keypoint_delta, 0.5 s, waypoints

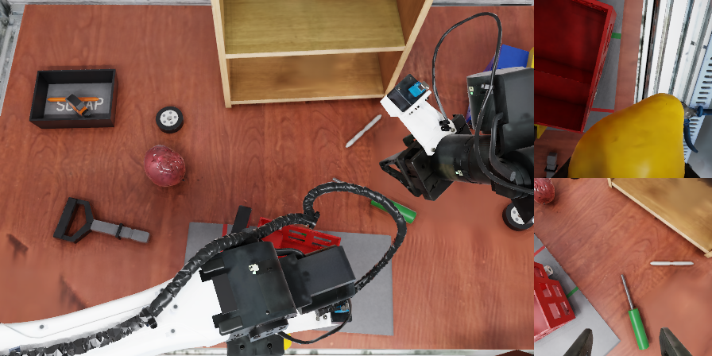R 189 635 293, -45 79 41, 72 5 69, 50. L -14 686 71, -2 100 -1, 4 -1 -100, 65. Camera 855, 0 93 37, 100 0 0

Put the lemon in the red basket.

R489478519515497543542490523 L541500553496502545518500462
